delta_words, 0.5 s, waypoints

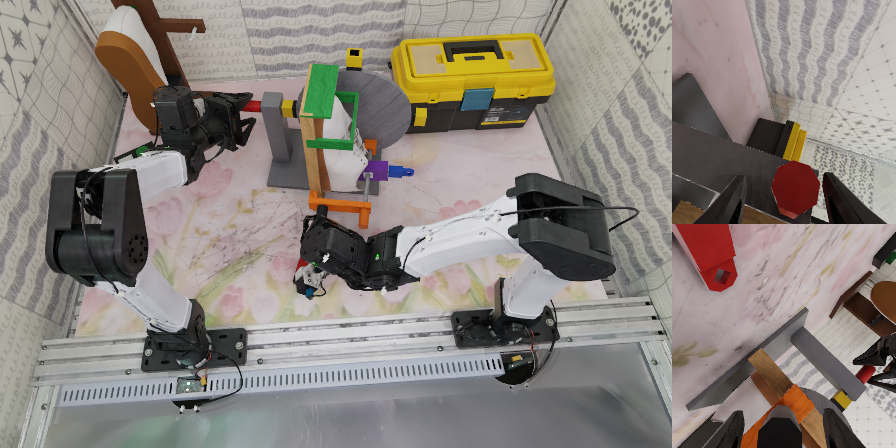R -46 724 389, -40 53 75, -74 -67 8, 57. L -201 650 636, 52 31 80, 4 -94 34, 55. Camera 833, -2 88 48, 100 2 0

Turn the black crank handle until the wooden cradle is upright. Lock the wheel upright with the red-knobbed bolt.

R right 1 down 2 tipaway 0 close 1 L left 1 up 3 away 7 tipaway 1 ccw 1 close 1
